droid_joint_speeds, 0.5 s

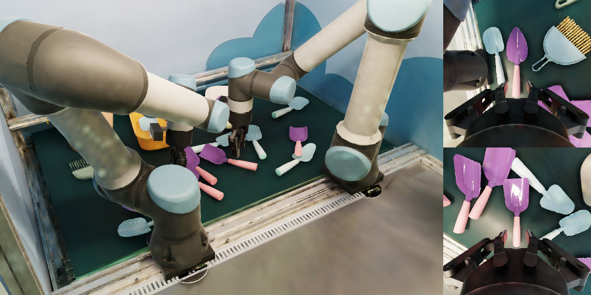R joints -149 -93 140 -137 -90 -8, 230 -13 73, 0 0 -100, 62 -78 0, 46. L joints -238 -113 149 -108 -94 -134, 190 226 75, -22 23 -95, 94 -20 -27, 46. Camera -633 538 830, 70 -40 -59, -49 -87 0

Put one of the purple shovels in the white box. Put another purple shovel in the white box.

[0.00, 0.25, 0.10, -0.35, 0.00, 0.00, 0.51, -0.50, 0.05, 0.21, -0.15, 0.18, -0.54, 0.46]
